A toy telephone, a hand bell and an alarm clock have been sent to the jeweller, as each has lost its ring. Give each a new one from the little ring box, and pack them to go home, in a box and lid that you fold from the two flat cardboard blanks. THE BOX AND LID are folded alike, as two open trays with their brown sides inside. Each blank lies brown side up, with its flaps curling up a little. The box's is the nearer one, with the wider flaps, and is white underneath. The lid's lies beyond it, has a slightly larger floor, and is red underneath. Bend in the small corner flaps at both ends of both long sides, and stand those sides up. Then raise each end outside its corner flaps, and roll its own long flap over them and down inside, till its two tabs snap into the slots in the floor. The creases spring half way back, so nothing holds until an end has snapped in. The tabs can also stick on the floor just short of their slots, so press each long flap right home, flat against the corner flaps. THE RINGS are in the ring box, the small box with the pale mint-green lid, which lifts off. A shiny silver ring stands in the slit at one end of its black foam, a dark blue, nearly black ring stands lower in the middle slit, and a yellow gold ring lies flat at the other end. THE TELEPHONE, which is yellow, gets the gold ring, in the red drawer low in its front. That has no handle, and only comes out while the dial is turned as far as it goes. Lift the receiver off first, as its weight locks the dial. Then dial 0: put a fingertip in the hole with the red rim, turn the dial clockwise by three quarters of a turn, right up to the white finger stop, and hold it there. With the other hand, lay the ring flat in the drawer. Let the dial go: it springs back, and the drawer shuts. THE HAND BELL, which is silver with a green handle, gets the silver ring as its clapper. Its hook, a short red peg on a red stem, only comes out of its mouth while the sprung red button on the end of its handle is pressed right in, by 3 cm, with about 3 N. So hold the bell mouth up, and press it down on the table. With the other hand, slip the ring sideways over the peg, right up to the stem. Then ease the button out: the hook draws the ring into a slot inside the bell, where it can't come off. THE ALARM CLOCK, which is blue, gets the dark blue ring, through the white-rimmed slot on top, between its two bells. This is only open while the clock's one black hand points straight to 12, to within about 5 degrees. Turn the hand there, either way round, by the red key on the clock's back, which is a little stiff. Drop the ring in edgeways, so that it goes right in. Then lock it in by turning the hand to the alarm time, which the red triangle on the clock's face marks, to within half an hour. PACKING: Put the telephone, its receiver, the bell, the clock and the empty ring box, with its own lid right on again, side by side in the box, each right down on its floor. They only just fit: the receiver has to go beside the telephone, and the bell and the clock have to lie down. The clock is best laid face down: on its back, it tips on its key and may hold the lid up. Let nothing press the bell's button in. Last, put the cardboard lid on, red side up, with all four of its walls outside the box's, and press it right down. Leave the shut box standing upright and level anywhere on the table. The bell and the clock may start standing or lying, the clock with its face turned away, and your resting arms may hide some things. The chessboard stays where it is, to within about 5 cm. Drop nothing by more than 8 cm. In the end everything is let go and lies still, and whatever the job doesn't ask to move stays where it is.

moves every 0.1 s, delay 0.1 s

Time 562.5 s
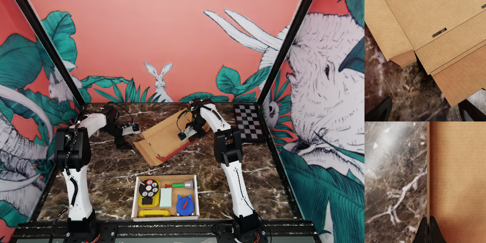C550 R511712391471594484438494578003 L432715393548587507514500401090

L513500511
L514501508495500498500
L513501504492500498500
L514500506491500498500
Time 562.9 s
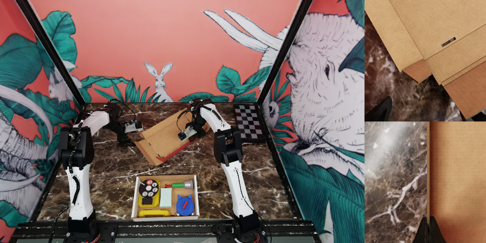C550 R511712391471594484438494578003 L435714398548587508514501401090

L513500500492501497500
L512499497491502497500
L510499495489502497500
L512499496489503496500
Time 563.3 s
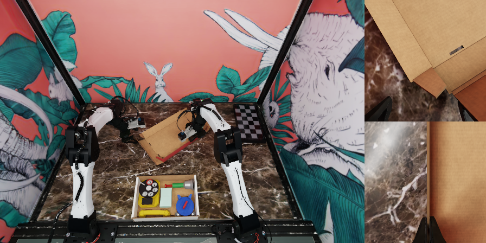C550 R511712391471594484438494578003 L437714401548588503513496401090

L512498494488503495500
L514498493489504495500
L515497493490504494500
L514497491493504494500
